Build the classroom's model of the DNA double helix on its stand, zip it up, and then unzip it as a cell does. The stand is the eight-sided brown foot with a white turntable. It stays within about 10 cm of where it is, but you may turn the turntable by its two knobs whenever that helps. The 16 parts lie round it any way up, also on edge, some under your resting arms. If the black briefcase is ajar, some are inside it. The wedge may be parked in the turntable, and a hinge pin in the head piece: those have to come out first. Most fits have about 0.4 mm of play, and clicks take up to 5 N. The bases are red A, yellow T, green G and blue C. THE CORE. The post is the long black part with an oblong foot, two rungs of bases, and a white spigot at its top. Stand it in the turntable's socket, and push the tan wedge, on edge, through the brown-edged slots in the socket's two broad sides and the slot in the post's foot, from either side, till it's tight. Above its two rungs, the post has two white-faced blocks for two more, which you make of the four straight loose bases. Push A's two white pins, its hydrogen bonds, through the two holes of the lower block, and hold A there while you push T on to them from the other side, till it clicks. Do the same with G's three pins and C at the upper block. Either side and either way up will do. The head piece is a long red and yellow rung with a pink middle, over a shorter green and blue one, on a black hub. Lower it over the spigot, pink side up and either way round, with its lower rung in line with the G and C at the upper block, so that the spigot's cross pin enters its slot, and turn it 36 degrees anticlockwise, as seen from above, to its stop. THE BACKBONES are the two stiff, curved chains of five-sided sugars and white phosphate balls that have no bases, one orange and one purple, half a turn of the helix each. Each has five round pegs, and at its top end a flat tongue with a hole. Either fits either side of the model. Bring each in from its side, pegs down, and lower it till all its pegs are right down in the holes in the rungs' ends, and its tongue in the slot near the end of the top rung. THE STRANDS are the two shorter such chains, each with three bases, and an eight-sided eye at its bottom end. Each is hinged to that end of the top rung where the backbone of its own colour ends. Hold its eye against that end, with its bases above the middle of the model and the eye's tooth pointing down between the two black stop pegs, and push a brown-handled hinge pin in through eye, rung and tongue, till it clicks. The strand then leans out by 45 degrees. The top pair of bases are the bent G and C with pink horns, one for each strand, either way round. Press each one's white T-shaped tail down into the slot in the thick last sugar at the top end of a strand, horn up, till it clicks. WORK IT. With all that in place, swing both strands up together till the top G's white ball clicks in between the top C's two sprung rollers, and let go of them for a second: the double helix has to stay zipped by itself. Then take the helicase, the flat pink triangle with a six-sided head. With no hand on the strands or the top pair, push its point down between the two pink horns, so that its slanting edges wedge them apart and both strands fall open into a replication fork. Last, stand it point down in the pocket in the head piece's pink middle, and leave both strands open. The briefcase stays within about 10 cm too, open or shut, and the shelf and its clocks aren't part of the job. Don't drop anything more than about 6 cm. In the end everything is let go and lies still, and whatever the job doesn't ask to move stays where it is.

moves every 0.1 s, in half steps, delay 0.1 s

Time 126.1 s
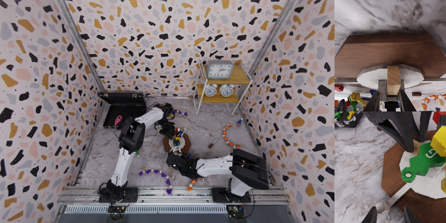C551 R510706339467562572594518527032 L513707365541588476553499584027

R495480481499480482500 L432442537545526498500
R495480479499480482500 L411432540556544490500
R495480477497476479500 L381412541571556486500
R496480475497474479500 L363400539583562486500
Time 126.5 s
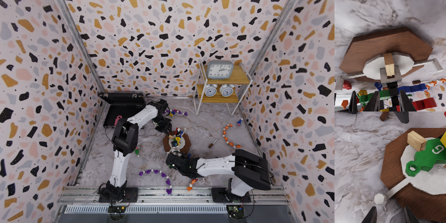C551 R510707336469567568593508535032 L506698368547587484562481576027

R495478477497476481500 L357400524590564491500
R495478479498478486500 L361406512593564497500
R494478483499484492500 L369420499594562506500
R494478489501490496500 L374430492593560511500
